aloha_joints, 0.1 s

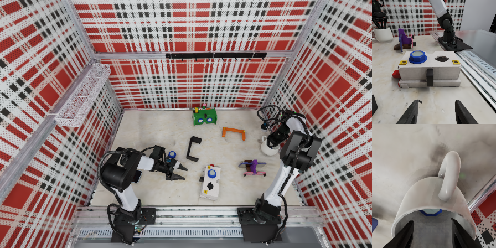R joints -26 123 103 -70 0 -56, 374 -484 75, -1 0 -100, 51 -86 0, 45. L joints -19 100 31 5 80 64, 184 62 87, -26 -95 -14, -96 26 1, 48. Camera -122 51 885, 63 0 -77, 0 -100 0
[-0.340, 1.747, 0.544, 0.083, 1.402, 1.115, 0.50, -0.451, 2.140, 1.798, -1.218, -0.006, -0.982, 0.47]

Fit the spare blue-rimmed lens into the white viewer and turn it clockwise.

[-0.312, 1.619, 0.508, 0.094, 1.192, 0.798, 0.59, -0.451, 2.136, 1.926, -1.389, -0.008, -0.983, 0.46]
